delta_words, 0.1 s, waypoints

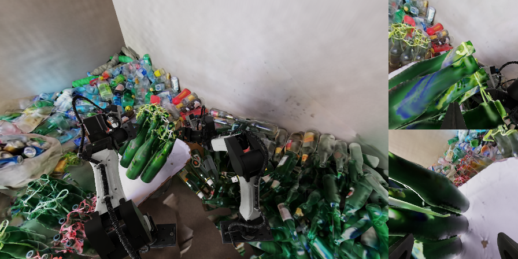R -82 691 533, -94 24 23, 32 83 46, 93. L -239 535 461, 34 42 84, 86 -51 -9, 0. Camera 827, 1 77 64, 100 -1 0

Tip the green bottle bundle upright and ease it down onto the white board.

R left 8 up 8 near 4 tipaway 1 ccw 1 tipleft 1 open 1 L left 4 down 20 near 10 tipnear 4 ccw 1 tipright 2
